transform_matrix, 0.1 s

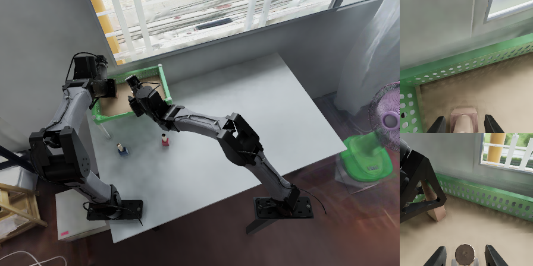R 405 244 179, 72 62 -33, 65 -76 1, 42. L 437 344 185, 64 -1 -77, -2 -100 0, 41. Camera -175 -8 937, 47 0 -88, -2 -100 -1
right matrix: 0.244 0.653 0.717 0.405 0.219 -0.757 0.615 0.244 0.945 0.007 -0.328 0.179; gripper: 0.042
left matrix: 0.769 -0.021 0.639 0.437 -0.018 -1.000 -0.012 0.344 0.639 -0.003 -0.769 0.185; gripper: 0.041

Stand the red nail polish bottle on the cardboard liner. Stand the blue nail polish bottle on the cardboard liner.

right matrix: 0.243 0.654 0.717 0.399 0.210 -0.757 0.619 0.240 0.947 0.001 -0.321 0.199
left matrix: 0.763 -0.023 0.646 0.433 -0.015 -1.000 -0.018 0.344 0.646 0.004 -0.763 0.201; gripper: 0.042
